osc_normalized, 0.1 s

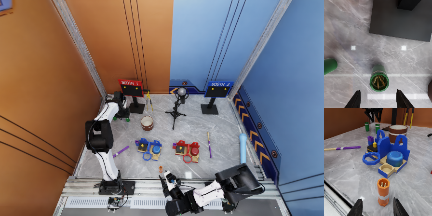R 54 37 74, 79 55 -25, 56 -83 -5, 41. L 453 324 87, 34 0 -94, 0 -100 0, 47. Camera -122 41 892, 63 1 -78, 1 -100 -1

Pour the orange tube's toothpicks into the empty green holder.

[0.006, 0.002, -0.018, -0.004, -0.009, 0.003, 0.15, 0.000, 0.000, 0.000, 0.000, 0.000, 0.000, 0.01]
